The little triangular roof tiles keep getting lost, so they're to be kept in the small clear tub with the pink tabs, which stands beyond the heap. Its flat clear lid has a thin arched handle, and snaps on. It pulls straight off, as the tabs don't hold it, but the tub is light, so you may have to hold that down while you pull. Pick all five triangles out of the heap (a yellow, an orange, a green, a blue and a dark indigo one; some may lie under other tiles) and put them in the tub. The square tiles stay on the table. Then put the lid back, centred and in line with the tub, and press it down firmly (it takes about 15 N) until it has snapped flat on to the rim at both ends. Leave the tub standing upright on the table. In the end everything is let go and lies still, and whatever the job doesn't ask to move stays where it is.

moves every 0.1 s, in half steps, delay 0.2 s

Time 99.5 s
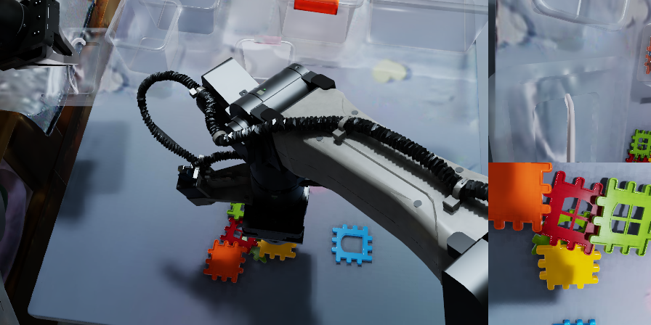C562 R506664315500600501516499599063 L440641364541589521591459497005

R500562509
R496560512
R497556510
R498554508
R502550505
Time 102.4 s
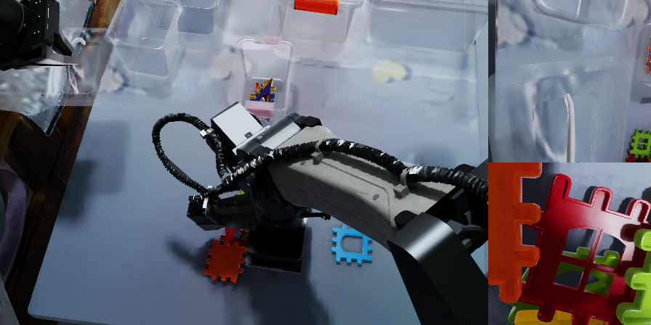C562 R506681315500600501516499599071 L440641364541589521591459497005

R504504502501502498492
R502504501501500498492
R503504499499500497492
R503504499499500497492
R503504499499500497492
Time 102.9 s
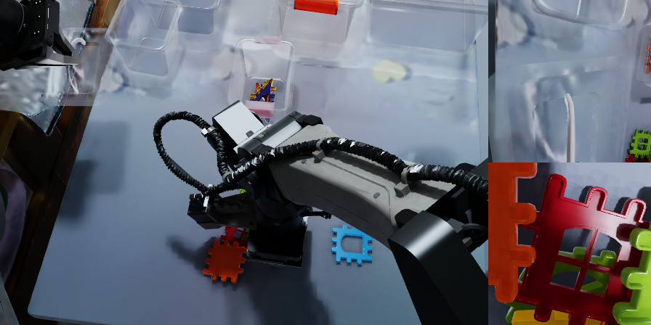C562 R506681315500600501516499599058 L440641364541589521591459497005

R503504499499500497492
R503504499499500497492
R501504498500500500492
R502504496498500499495
R502504496498500499495
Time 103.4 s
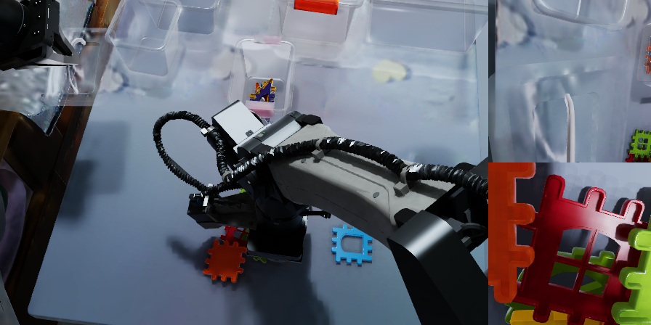C562 R506681315500600501516499599049 L440641364541589521591459497005

R504504497498500499506
R504504497
R504504497
R503504499
R503504499
R503504499
R503504499
R503504499
R503504499
R503504499
R504504497
R503504499
R504504497
R513500498
R524498497
R535496503
R544494507
R550492520
R548490528
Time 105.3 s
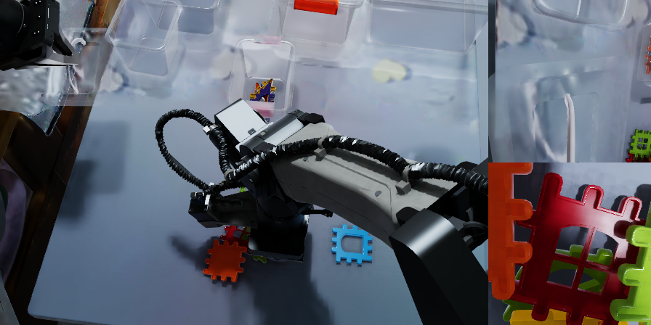C562 R507681316499600500517500599049 L440641364541589521591459497005

R540492531
R533492531499494497500
R527498526499494497500
R525502518499494497500
R519502508500494496500
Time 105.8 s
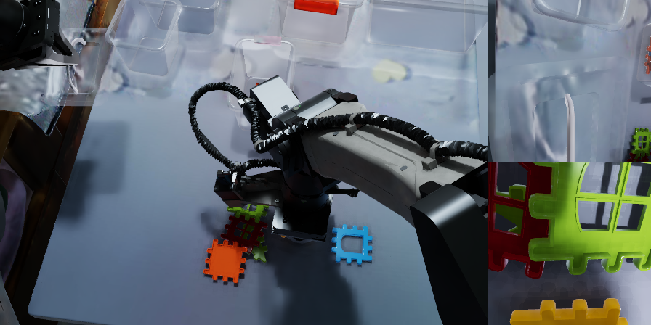C562 R514681322498600501519500598049 L440641364541589521591459497005

R512502502500496496500
R512502499
R512502499
R512502499
R512502499
R509502500
R510502498
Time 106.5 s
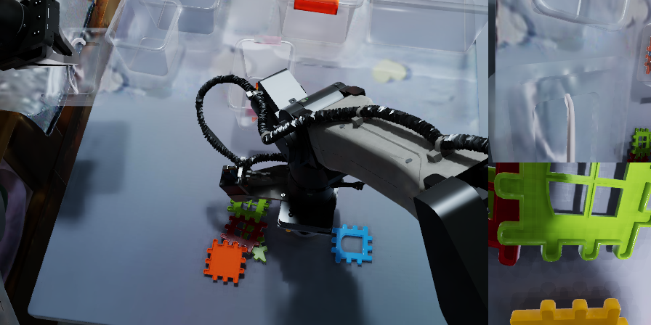C562 R516681324498600501517499598049 L440641364541589521591459497005

R510502498
R510502498
R509502500
R508502498
R508502498
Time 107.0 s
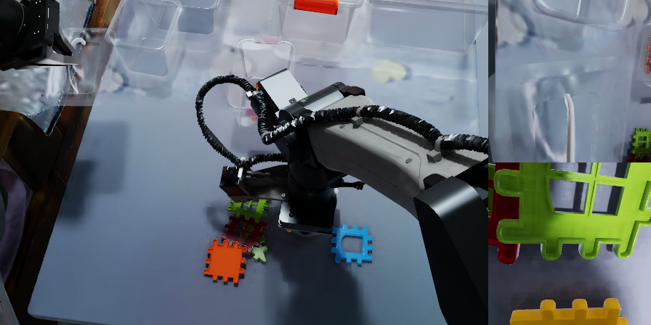C562 R516681324499600501517499599049 L440641364541589521591459497005

R508502498
R508502498
R507502499
R507502499
R508502498499500497514
R508502498499500497511
R506478497498500499506
R502456492
R480438474496522498500
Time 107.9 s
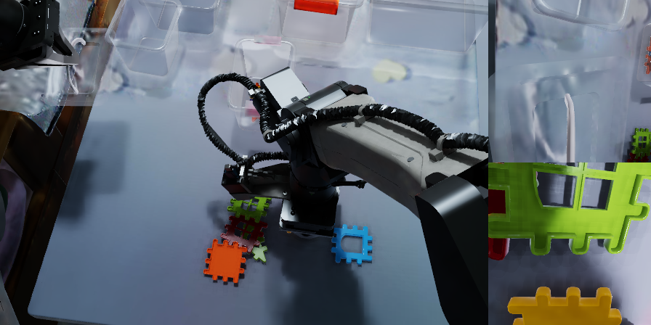C562 R517681325499600502517498599060 L440641364541589521591459497005

R453420461500544500500
R421410444503570504500
R398404427504588505500
R408404435506586506500
R426406447509580509500
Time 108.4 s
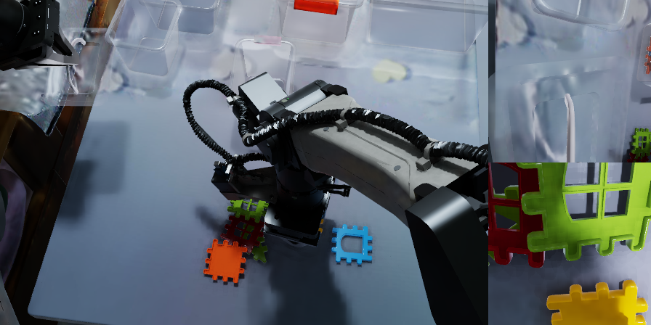C562 R512678319504600498535500594059 L440641364541589521591459497005

R456418467508558511500
R475428482506540510500
R481434492507524513500
R481436497507514513500
R482440495507508513500
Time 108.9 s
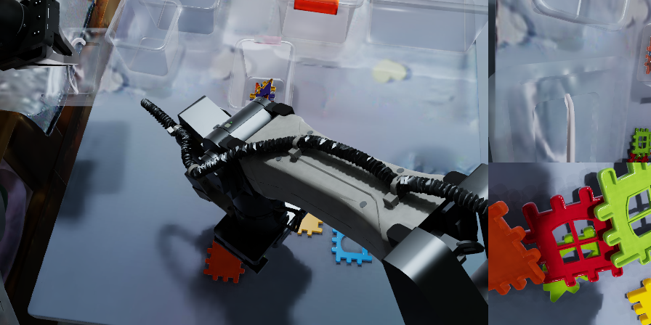C562 R502673311506600498564498577059 L440641364541589521591459497005

R482440495507506513500
R483446498507504513500
R486458497506502510500
R489478494502498505500
R494496494
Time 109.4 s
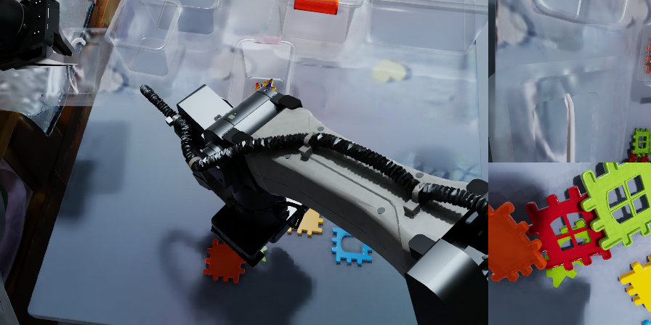C562 R501667311503600501569497573059 L440641364541589521591459497005

R497506496
R498506499
R499506502
R499506502
R499506502
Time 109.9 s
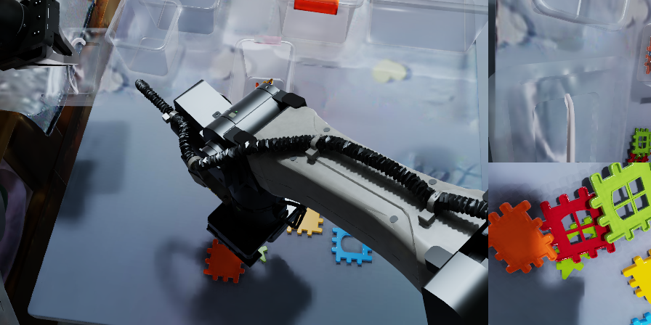C562 R500665310501600501568498573059 L440641364541589521591459497005

R499506502
R499506502
R499506502
R499506502
R499506502
R502524501500498500495
R504544502500496500495
R504562502500494500492
R504574502500496500492
R500568504501496503492
R498558508503498504492
R497548510504500505492
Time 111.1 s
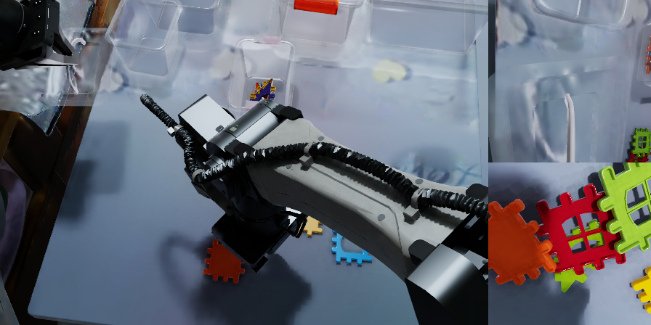C562 R501671309502600500567499575048 L440641364541589521591459497005

R497544510503500504492
R499542506501500503492
R500540504502500501493
R502536501
R504532502
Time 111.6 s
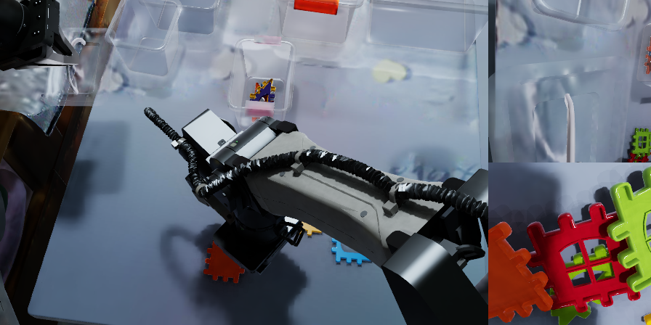C562 R500678310501600501566499575034 L440641364541589521591459497005

R504526502
R504522502
R506520501
R507520499
R507520499
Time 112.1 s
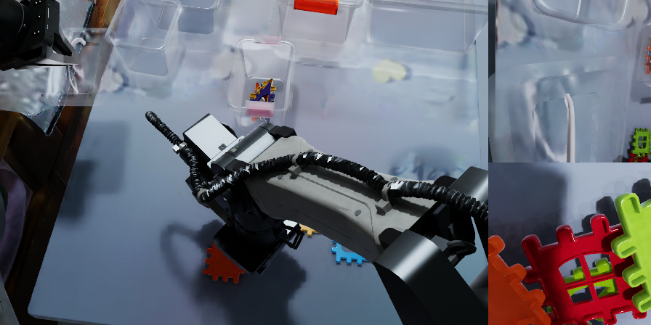C562 R500680311500600502566498575032 L440641364541589521591459497005

R505516498
R502508501
R504508500
R505508498
R505508498
R504508497
R505508498
R505508498
R505508498
R504508497
R504508497
R504508497498500499495
R505508498498500499495
R505508498498500499492
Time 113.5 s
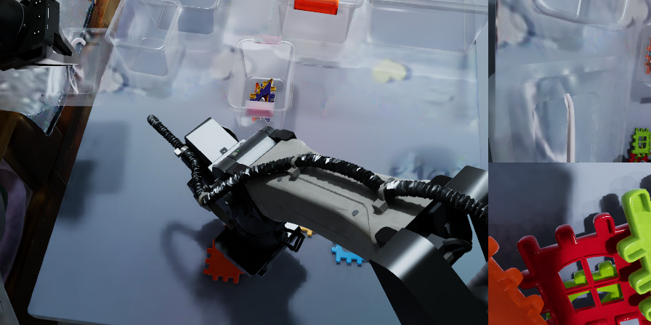C562 R500681310501600501566499575030 L440641364541589521591459497005

R505506498499500497492
R505508498499500497492
R505506498499500497492
R505506498499500497492
R506508497499500497492
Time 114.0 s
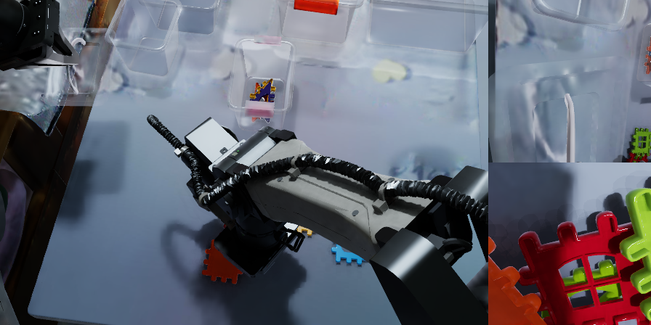C562 R500681310500600501566499575018 L440641364541589521591459497005

R506506497499500497493
R506506497499500497495
R506506497499500497506
R506506497
R506506497
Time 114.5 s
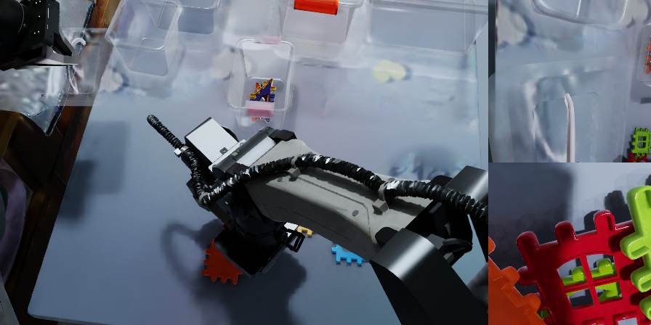C562 R500681310500600501566499575017 L440641364541589521591459497005

R505506496
R505506496
R505506496
R506506497
R505506496
R505508496
R505506496
R506506497
R506506497
R505506496
R505506496
R508504493
R511500492
R517500484
R524498481
R528498477
R534496471496500495500
R540496467494500494500
R543494466492500494500
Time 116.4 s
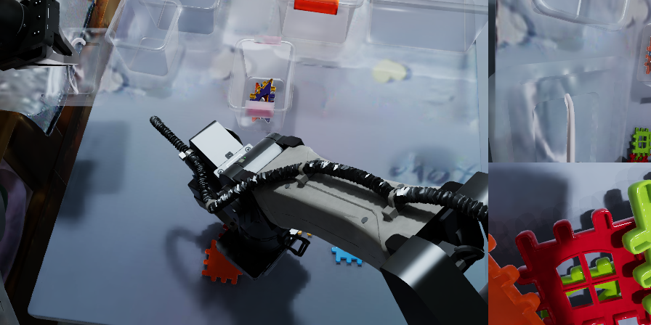C562 R500681310497600504566499575016 L440641364541589521591459497005

R543494466492502494500
R542492468494502494500
R539484469494500494500
R538478471494500494500
R531462476496500495500
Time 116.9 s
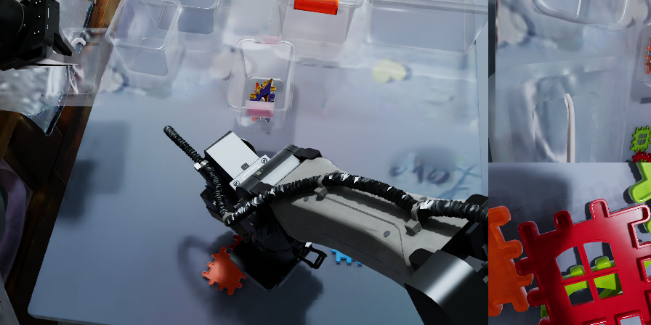C562 R505681306498600503566499575016 L440641364541589521591459497005

R527446478496502495500
R522448485
R515450492
R507454499
R505456503
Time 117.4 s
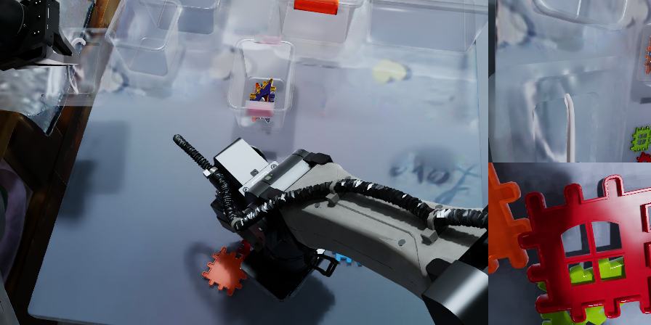C562 R508680302501600499565500576016 L440641364541589521591459497005

R504456505
R502456505
R501460507505502503500
R497472505
R499490502
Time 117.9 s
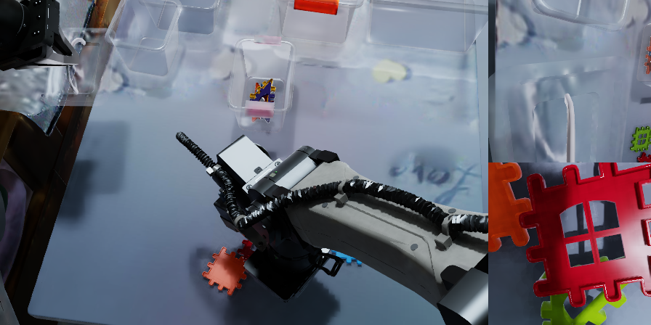C562 R510678301501600499566500575016 L440641364541589521591459497005

hold
hold
hold
hold
hold
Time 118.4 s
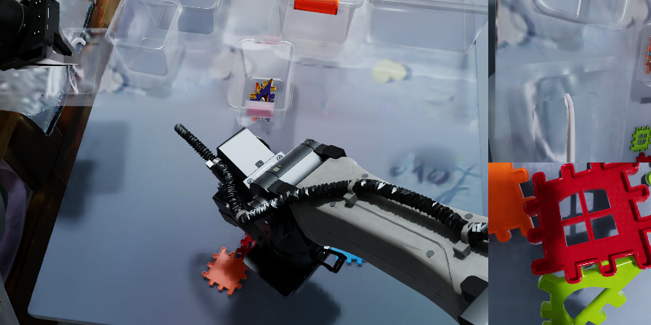C562 R509674302500600500566500575016 L440641364541589521591459497005

hold
hold
hold
hold
hold
R496472520504516505500
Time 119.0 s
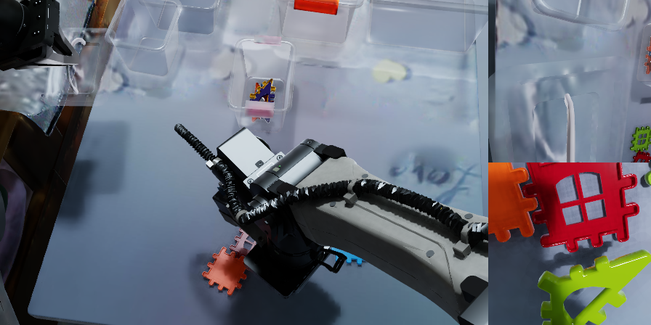C562 R509674302500600500566499575016 L440641364541589521591459497005

R492440541508532511500
R487404570512552516500
R488384586515566519500
R487402604512570520500
R488434616508570520500
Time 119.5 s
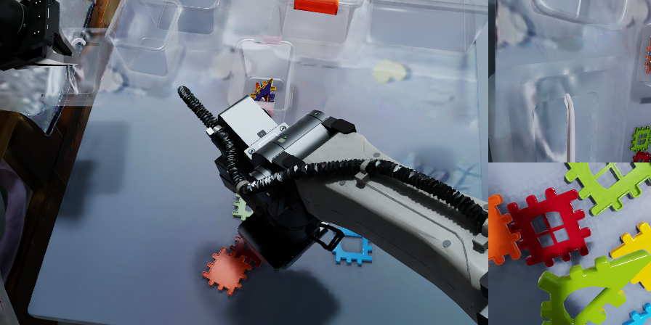C562 R507665311495600508577499564016 L440641364541589521591459497005

R487484629502564517500
R485522635497560514500
R478536638497556514500
R474528642502554517500
R474520638505552516500
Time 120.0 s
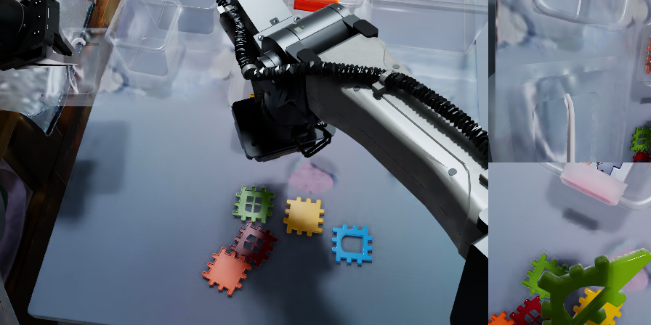C562 R503653339488597522596506527016 L440641364541589521591459497005

R479520629505548516500
R487522600501540512500
R494528574498534508500
R502530535495522502500
R506528510492512498500
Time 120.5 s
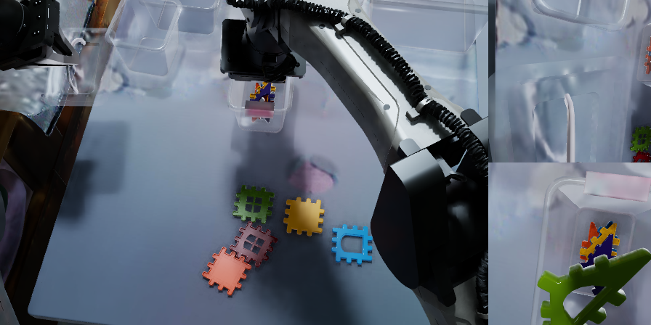C562 R497654365485593533599516501016 L440641364541589521591459497005

R508526498493506496500
R504522500495504497500
R503524504
R503524504
R502522505
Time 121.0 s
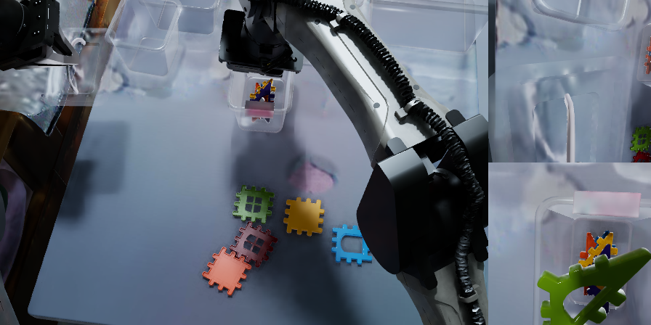C562 R497655369486594532598517492016 L440641364541589521591459497005

R502516505
R502506505
hold
R502496501
hold
